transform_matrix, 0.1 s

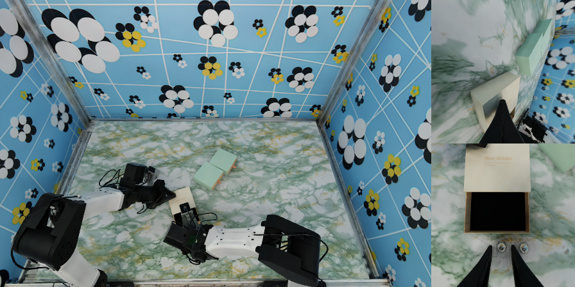R 182 24 25, 47 17 -87, 34 -94 0, 31. L 319 107 47, 28 -70 -66, 20 -63 75, 0. Camera -86 -48 905, 61 -1 -80, 0 -100 1
right matrix: 0.817 0.339 0.467 0.182 0.293 -0.941 0.170 0.024 0.497 -0.002 -0.868 0.025; gripper: 0.031
left matrix: 0.939 0.203 0.276 0.319 0.341 -0.630 -0.697 0.107 0.032 0.749 -0.661 0.047; gripper: 0.000

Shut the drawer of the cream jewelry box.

right matrix: 0.817 0.346 0.461 0.200 0.311 -0.938 0.154 0.031 0.485 0.018 -0.874 0.026; gripper: 0.032
left matrix: 0.935 0.239 0.263 0.315 0.356 -0.640 -0.681 0.111 0.006 0.730 -0.683 0.040
